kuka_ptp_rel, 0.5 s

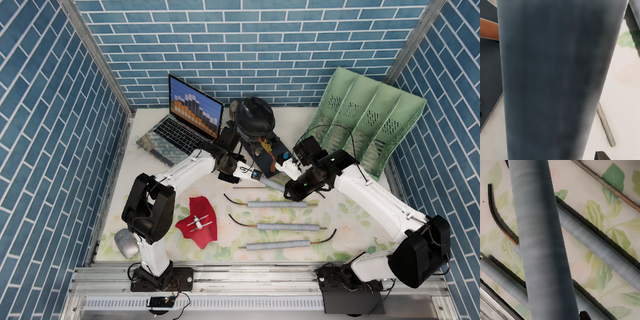R joints 31 84 71 -63 -17 -4, 238 -113 166, 5 37 -93, 60 -76 -27, 22. L joints -30 109 80 -41 15 81, 350 45 96, 16 -40 -90, -88 36 -32, 38. Camera -90 36 935, 51 1 -86, 0 -100 -2

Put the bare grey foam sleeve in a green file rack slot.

R: PTP_REL {A1 -0.50, A2 1.46, A3 0.35, A4 3.60, A5 3.85, A6 10.30}
R: GRIP(0.1)
L: PTP_REL {A1 0.18, A2 -0.06, A3 -0.41, A4 -2.04, A5 -1.46, A6 0.02}
L: GRIP(35.4)
